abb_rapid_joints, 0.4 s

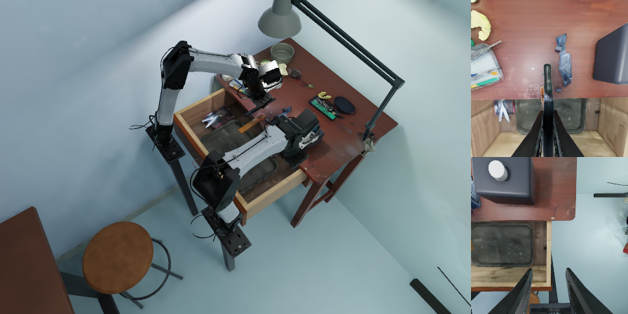R joints 6 81 71 -62 2 5, 305 -209 161, 30 0 -95, -1 -100 0, 50. L joints -23 110 89 -51 -6 -22, 408 80 101, 32 -1 -95, -1 -100 1, 15. Camera -129 -483 1002, 29 41 -87, 81 -58 -1
T_ROB_R: MoveAbsJ [5.5,81.0,70.8,-62.0,2.2,5.2], vmax, fine, tool0;
T_ROB_R: g_MoveTo 49.9;
T_ROB_L: MoveAbsJ [-22.6,110.4,89.0,-51.3,-6.1,-21.6], vmax, fine, tool0;
T_ROB_L: g_MoveTo 15.3;

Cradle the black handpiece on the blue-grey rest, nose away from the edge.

T_ROB_R: MoveAbsJ [5.8,78.7,70.6,-62.9,1.5,4.8], vmax, fine, tool0;
T_ROB_R: g_MoveTo 50.5;
T_ROB_L: g_MoveTo 9.0;
